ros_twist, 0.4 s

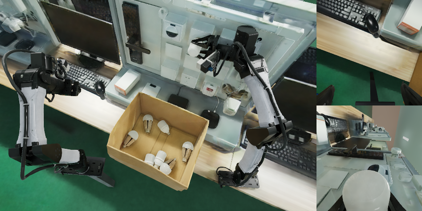R 414 -105 479, 34 93 -16, 4 16 99, 47. L 274 440 313, 46 0 -89, 0 -100 0, 92. Camera -173 8 982, 51 3 -86, 8 -100 1

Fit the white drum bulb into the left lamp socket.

right_twist: {linear: {x: -0.011, y: -0.006, z: -0.002}, angular: {x: 0.00, y: 0.01, z: 0.00}}
right_gripper: {position: 0.074}
left_twist: {linear: {x: 0.014, y: -0.031, z: 0.002}, angular: {x: 0.12, y: 0.02, z: -0.29}}
left_gripper: {position: 0.092}
